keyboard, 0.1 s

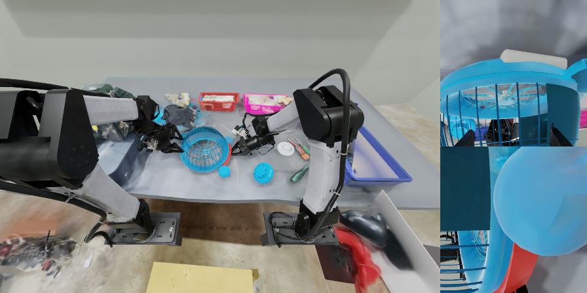R 52 551 388, -86 49 -14, 43 85 29, 0. L -163 481 383, 55 82 16, -17 -7 98, 60. Camera 564, 1 79 61, 100 -1 0

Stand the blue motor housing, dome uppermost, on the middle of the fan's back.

R> d1 r2 w1 L> a3 w1 x1
